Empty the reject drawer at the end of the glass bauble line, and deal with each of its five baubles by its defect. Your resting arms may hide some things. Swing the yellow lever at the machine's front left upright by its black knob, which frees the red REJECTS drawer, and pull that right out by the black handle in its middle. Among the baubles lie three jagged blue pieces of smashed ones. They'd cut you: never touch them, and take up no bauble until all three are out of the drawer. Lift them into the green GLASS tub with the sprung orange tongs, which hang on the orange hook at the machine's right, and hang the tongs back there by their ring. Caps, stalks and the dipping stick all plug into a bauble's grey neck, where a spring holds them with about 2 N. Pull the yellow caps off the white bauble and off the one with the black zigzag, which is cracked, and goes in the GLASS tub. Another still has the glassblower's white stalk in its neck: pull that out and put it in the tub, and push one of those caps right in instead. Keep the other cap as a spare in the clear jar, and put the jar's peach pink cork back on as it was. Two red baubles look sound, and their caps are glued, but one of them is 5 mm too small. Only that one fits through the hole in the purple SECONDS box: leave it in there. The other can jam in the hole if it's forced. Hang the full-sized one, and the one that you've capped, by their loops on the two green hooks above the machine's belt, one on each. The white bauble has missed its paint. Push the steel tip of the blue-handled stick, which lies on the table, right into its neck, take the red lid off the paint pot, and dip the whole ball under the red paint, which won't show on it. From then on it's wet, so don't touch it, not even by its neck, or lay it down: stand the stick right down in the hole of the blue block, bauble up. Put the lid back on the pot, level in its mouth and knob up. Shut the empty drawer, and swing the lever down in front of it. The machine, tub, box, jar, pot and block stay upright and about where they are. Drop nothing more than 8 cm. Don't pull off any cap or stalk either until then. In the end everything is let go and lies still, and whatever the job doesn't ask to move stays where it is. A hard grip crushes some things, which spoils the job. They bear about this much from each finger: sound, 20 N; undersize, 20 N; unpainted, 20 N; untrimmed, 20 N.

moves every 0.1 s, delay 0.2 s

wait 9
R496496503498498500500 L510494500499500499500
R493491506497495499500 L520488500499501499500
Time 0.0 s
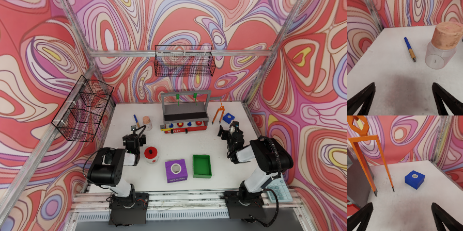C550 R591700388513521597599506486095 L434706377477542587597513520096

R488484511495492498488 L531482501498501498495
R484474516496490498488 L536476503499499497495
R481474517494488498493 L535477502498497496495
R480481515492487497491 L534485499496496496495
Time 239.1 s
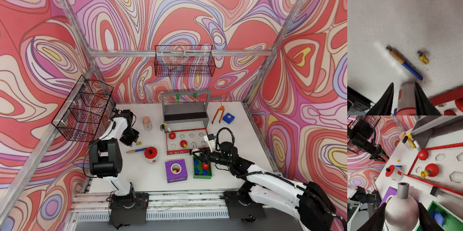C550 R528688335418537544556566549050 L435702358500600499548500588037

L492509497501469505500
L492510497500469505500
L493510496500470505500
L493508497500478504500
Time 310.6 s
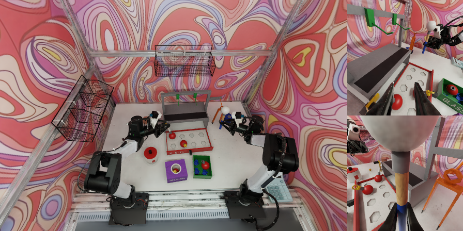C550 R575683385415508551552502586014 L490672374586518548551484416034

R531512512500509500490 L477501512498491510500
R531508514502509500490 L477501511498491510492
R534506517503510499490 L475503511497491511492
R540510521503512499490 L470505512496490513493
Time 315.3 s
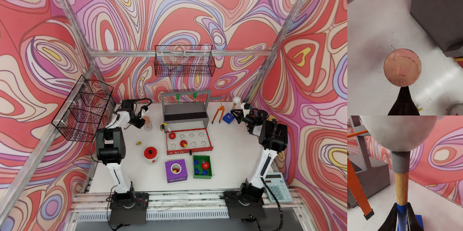C550 R604694420431505572572498569014 L448701396530588538582497443000

R502513503495502502490 L501500504
R502510502496502502490 L501500503
R502507502497501501490 L501500503
R502504501
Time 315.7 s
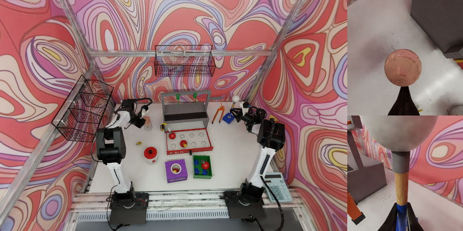C550 R604697424431506573573501569014 L448700397530588538582497443000

R502502501
R502503501 L498500498
R502503501 L495499495
R502502501 L494496492
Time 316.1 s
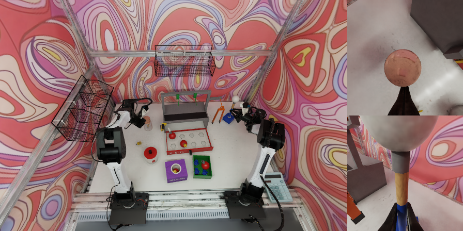C550 R604698424432506573573501569014 L448700397529588538582497443000

R501502501 L494493490
L495490488
L495489489
L495487488
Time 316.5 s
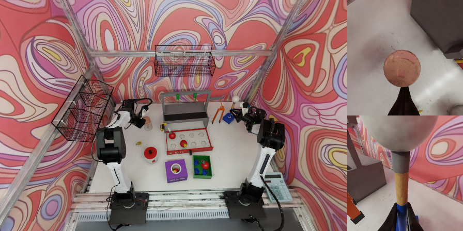C550 R605698424432507573573503568014 L448701397529588538582497443000

L494486488
L494485487
L494484487
L495485489
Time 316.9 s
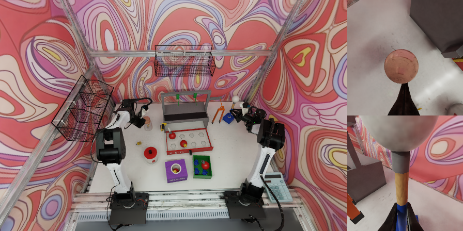C550 R605698424432507573573503568014 L448699396529588538582497443000

L495487491
L496488492
L495489493
L495489494
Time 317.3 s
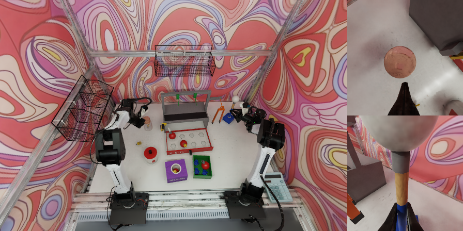C550 R605698424432507573573503568014 L448698395529588537582497443000

L496488494
L497490494
L499495495
L501502496
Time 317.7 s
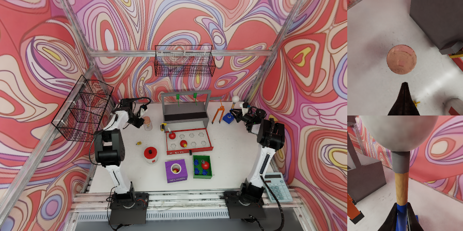C550 R605698424432507573573503568014 L447696394529588539582498443000

L502506497
L502505498
L501503499
L501503500
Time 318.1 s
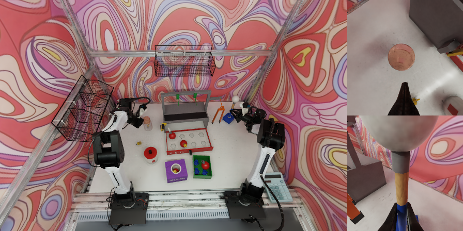C550 R605698424432507573573503568014 L446694393529587539582499442000

L501503500
L500503501
L500502501
L500502501
L500502501
L500502501
L500502501
L500502501
L500502501
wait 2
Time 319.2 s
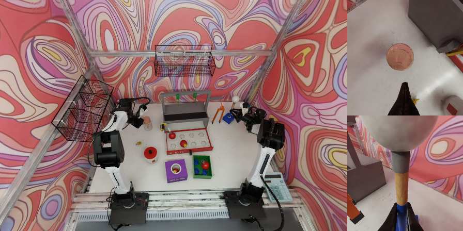C550 R605698424432507573573503568014 L447695393530587539582498442000

hold
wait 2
R501500500 L505499491501497499500
R502501500 L510499482501495498500
R502502500 L518498470501491497514
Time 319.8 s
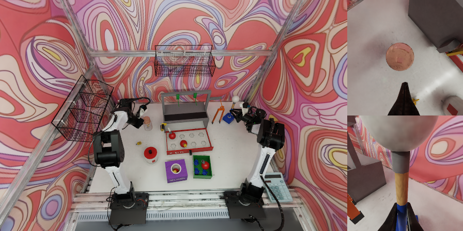C550 R605698424432507573573503568014 L447696393530587538582497443000

R503503500 L523487468504488497506
R503503500 L525481471507487498500
R503501500 L525482475507484498500
R503500499 L525487476506482497505
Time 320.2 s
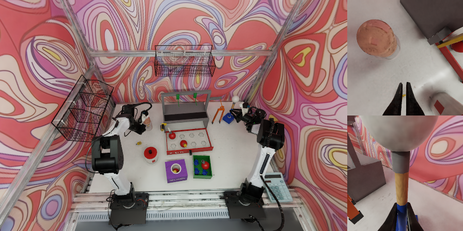C550 R605699425432507573573503568014 L452699382531588536585492448005

R503500499 L525490477505481497505
R503500499 L527490478505480497511
R503500499 L528489482505479496510
L529490483505478496505
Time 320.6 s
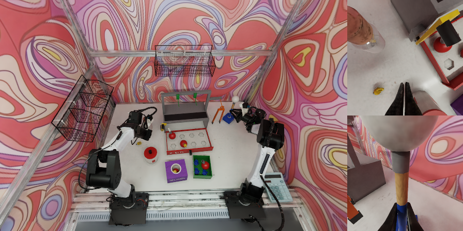C550 R605699425432507573573503568014 L463698371529586541590490458006

L528491484505477496509
L528491484505476496509
L527490485506476496506
L527490485506475495509
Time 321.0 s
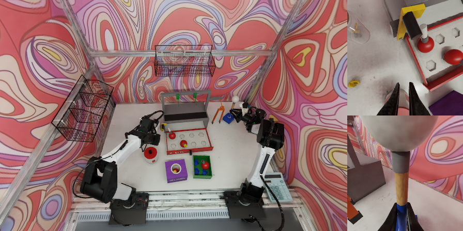C550 R605699425432507573573503568014 L475697363527585545595486471019

L526491486506475495509
L525491486506475495505
L526491489506474495507
L528492492506474495506
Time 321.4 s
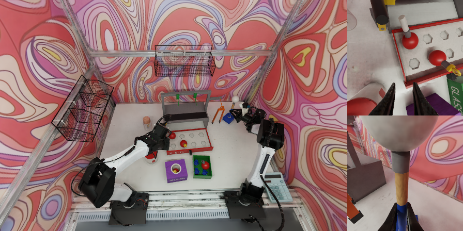C550 R605699425432507573573503568014 L490697354523584549597482487030

L530492495506474495500
L529489500506475495500
L525488503506477496500
L519488505506479497500
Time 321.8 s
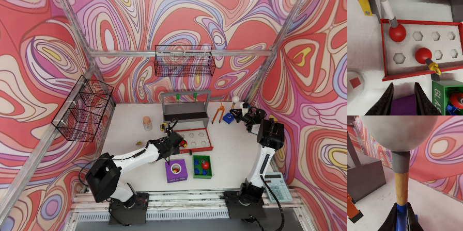C550 R605699425432507573573503568014 L503698349518583553597477503035

L513490504506482498500
L509491503506485499500
L502491504505489500500
L501491505505491501500
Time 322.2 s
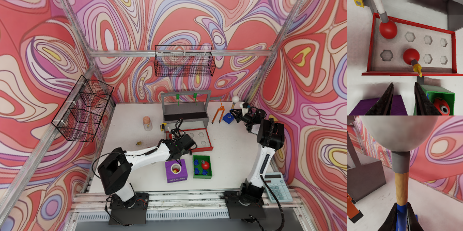C550 R605699425432507573573503568014 L510697349514582555595474515035

L501491505505492501500
L504491505505493501500
L505492504505494501500
L504492504505494502500
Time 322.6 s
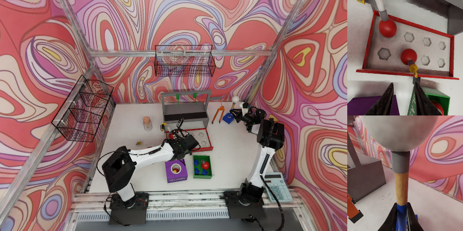C550 R605699425432507573573503568014 L513697349512582556593472522035

L504492504506494502500
L502492504506494502500
L499491504505495502500
L496491504505496502500
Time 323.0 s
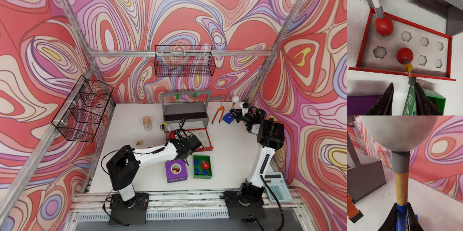C550 R605699425432507573573503568014 L516697349511582556593471524035

L495491504505496503500
L495491504505497503500
L495491504505497503500
L496493504505498502500
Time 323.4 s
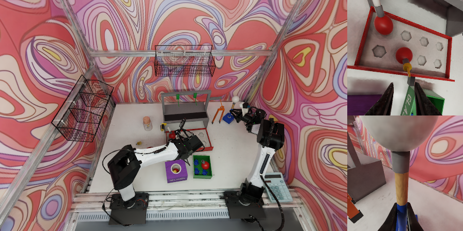C550 R605699425432507573573503568014 L516697349509582557592471526035

L497495503504498502500
L498497501
L499498500
hold
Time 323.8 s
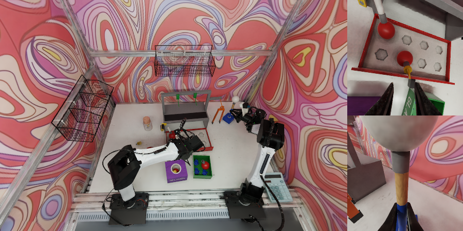C550 R605699425432507573573503568014 L515695350506579560592472527035

hold
hold
hold
L503503503500498501500
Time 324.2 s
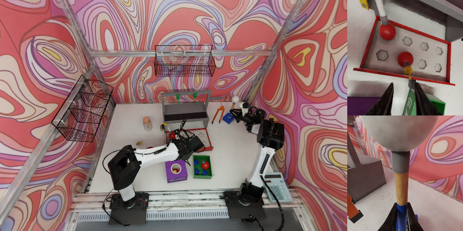C550 R605699425432507573573503568014 L515695350506579561592473527035

R502500500 L505506505501496504500
L508513510502493508500
L508520511503491512500
R501503500 L503523512503491511500
R500505499 L498521511503492509500
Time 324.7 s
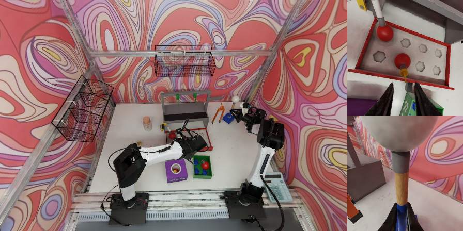C550 R605699425432507573573502568014 L519697353499578563592476531035

R500505499 L493513508502495506500
R500505499 L494509509501497504500
R500504499 L494508509501498502500
R500504499 L496510509
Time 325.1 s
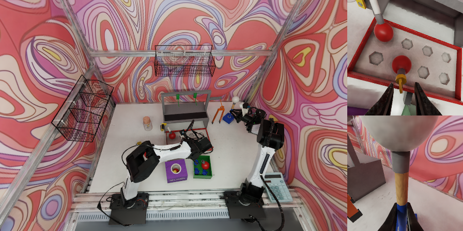C550 R605700425432507573573503568014 L520702355491576564592481535035

R500506499 L495510507
R499509499 L494509506
R499508499 L494507505
R499510499 L494508504499499503500
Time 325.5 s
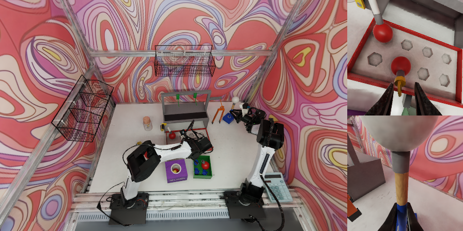C550 R606701425432507573573502568014 L520703356491576565591480536035

R499511499 L493508504499499503500
R499508499 L494507503499500503500
R499505499 L496504501
R499504499 L498502499
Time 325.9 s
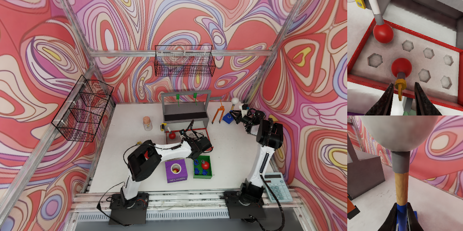C550 R606703425432507573573502568014 L519704357489576564591482537035

R499503499 L498502499
R499503499 L498502499
R499503499 L499502499
R499503500
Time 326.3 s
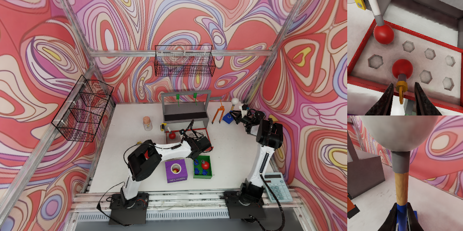C550 R606703425432507573573502568014 L519705357489576564592483536035

R499503500
R500503500
R500503500
R500502500
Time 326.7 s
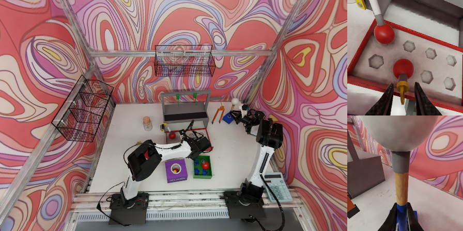C550 R606704425432507573573502568014 L519705357489576564592483536035

R500502500
R501502500
R501502500
R500502500
R500502500
R500502500
R501502500
R500502500
R500502499
R500502499
R500502499
R500502499
R500502499
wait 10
R499506500 L500500500500500500495
R499510500 L500500500500500500495
R500514500 L500493500500500500495
R500518500 L500486500500500500495
R500517499 L500479500500500500495
R500516500 L502474501501500499495
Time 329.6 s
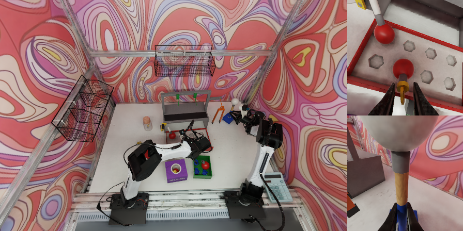C550 R606704424431506572573500569014 L519705357489576564592483536030

R501514501497501501490 L502472501501500498495
R501514501497502501490 L501474501501500498495
R501514501496502501490 L501474500501500498495
R501514500496502501490 L502472501502500497495
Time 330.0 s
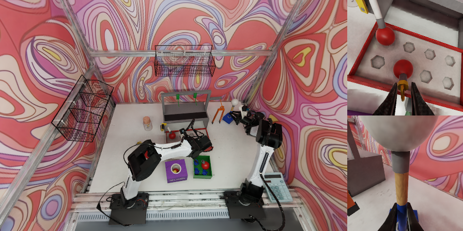C550 R605705424431505572572499569014 L519702357487577563592486536022

R501513501497501501490 L502471501502500497495
R501512501497501501490 L502471501502500496495
R501512501497501501490 L502472501502500496500
R501512501496502501490 L502474500502500496500
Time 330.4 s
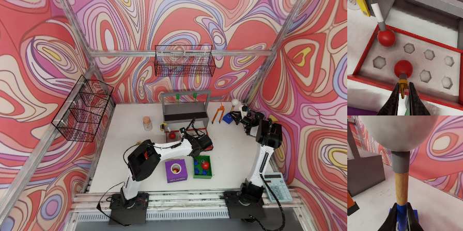C550 R606705424431505572572499569014 L519701357487577563592486536016

R501511501496502501490 L502476500502500496500
R501511501496501501490 L502477501502500496500
R501511501496501501490 L502478501503500496500
R501511501496501501490 L503477501503500495500
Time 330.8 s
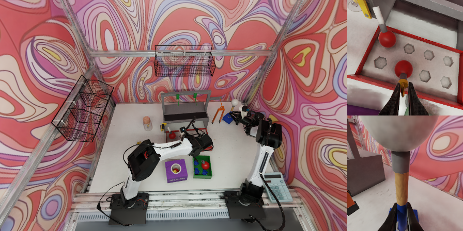C550 R606705424431504572572499569014 L519699357486577562592487536015

R501511501497501501490 L502480501502500496500
R501511501497501501490 L502487501502500497500
R501510501497501501490 L500496500
R501510501496501501490 L499503499
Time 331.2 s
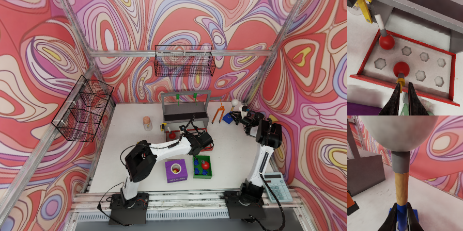C550 R606705424431504572572499569014 L519693358490576564592482536015

R501510501496501501490 L499504500
R501510501496501501490 L498504500
R501510501496501501490 L499504500
R501510501496501501490 L499504499
R501510501496501501490 L499504499
R501510501496501501490 L499504500
R501510501496501501490 L499504500
R501510501496501501490 L500503500
R501510501496501501490 L500502500
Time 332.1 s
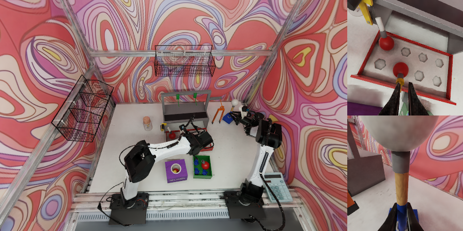C550 R606705424431504572572499569014 L519693357490576565592482536015

R501510501497501501490
R501510501497501501490
R501510501496501501490
R501510501496501500490
R501510501496501500490
R501510501496501501490
R501510501496501501490
R501510501496501501490
R501510501496501501490
R501509500497501500490
R500508499496501501490
R500508499496501501490
R500508498496501501490
R500508498496501501490
R500507498496501501490
R500509498496501501490
R500510498496501501490
R500510498496501501490
R500509498496501501490
R500509498497501501490
R500509498497501501490
R500509498497501501490
R500509498496501501490
R500509498496501501490
R500509498496501501490
R500509498497501501490
R500509498497501501490
R500509498497501501490
R500509498496501501490
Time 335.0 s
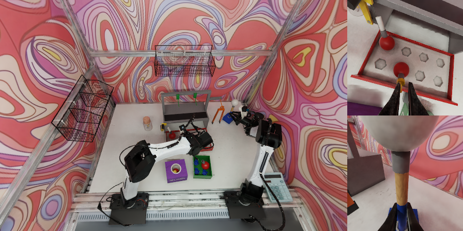C550 R606705424431504573573499569014 L519694357489576564592483536014

R500509498496501501490
R500508498497501501540 L500500500500500500524
R500508498497501501540 L500500500500500500524
R499504498499500500530 L500500500500500500514
R500500500500500500500
R500500500500500500500
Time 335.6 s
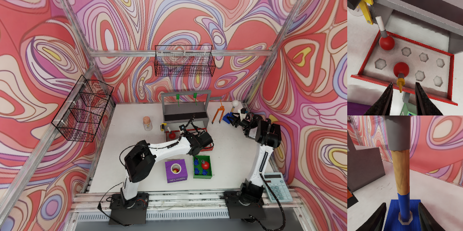C550 R605712423432508573574505567053 L519694357489576564592483536038

hold
hold
hold
hold
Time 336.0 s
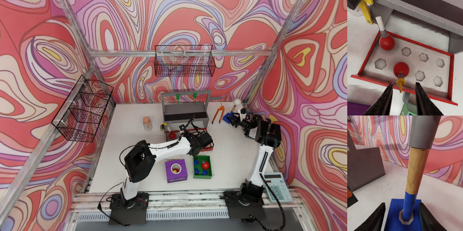C550 R605712423432508573574504568054 L519694357489576564592483536038

hold
R501496499 L500509500
R502492499 L499518500
R504489495 L499525501
R506487492 L501525502
R506483484 L504520504
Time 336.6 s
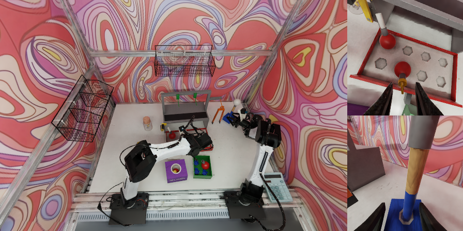C550 R605712423432508573574504568054 L518699357488576564592485536038

R507479477 L504516505501500497500
R506475475 L504508505502500497500
R503470478503498500500 L503503505
R500466482505497499500 L503499504
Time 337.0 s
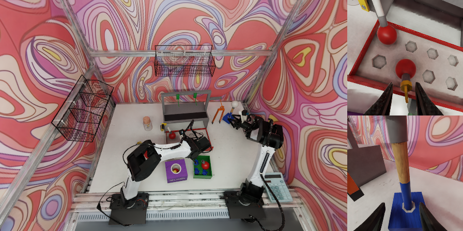C550 R608713417435511575576509565055 L518705357488576564592484536038

R497464485507496498500 L502499504
R497462488509495497500 L500499503
R497457492512494496500 L500499503
R500447496516494494500 L499499502
